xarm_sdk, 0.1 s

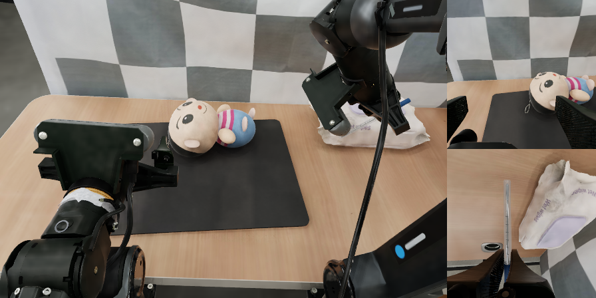R 285 -243 142, 25 -57 -79, 96 24 13, 7. L 177 160 153, 98 3 -21, 1 -100 -6, 100. Camera -156 11 467, 72 2 -69, 4 -100 1
right.set_servo_cartesian([284.7, -243.5, 142.5, 170.5, 37.1, 98.1])
right.set_gripper_position(60)
left.set_servo_cartesian([176.9, 160.4, 152.9, -163.5, -77.4, -15.3])
left.set_gripper_position(850)

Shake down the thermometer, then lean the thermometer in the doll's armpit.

right.set_servo_cartesian([260.2, -238.3, 204.4, 157.6, 38.2, 94.8])
right.set_gripper_position(0)
left.set_servo_cartesian([177.0, 160.4, 153.1, -163.6, -77.5, -15.2])
